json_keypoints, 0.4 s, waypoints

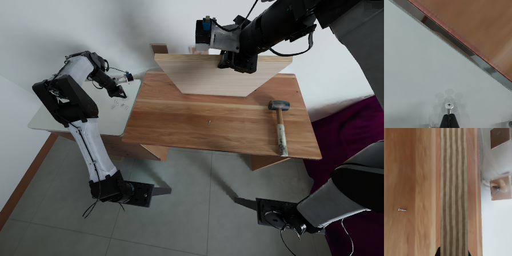R 368 -24 328, 40 48 -78, 89 -1 45, 17. L 472 484 22, 11 -14 -98, -79 -61 0, 2. Camera 46 5 570, 43 11 -90, 12 -99 -7
{"right": {"points": [319.5, -82.3, 421.4, 351.1, -24.1, 319.7, 383.9, -24.3, 336.4]}, "left": {"points": [458.6, 500.5, 140.3, 463.3, 477.6, 22.1, 480.4, 490.9, 22.2]}}

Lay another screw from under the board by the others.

{"right": {"points": [317.9, -81.0, 421.1, 355.7, -22.6, 322.7, 375.4, -22.6, 332.8]}, "left": {"points": [458.5, 498.1, 132.5, 463.5, 472.1, 15.0, 479.4, 484.2, 14.7]}}
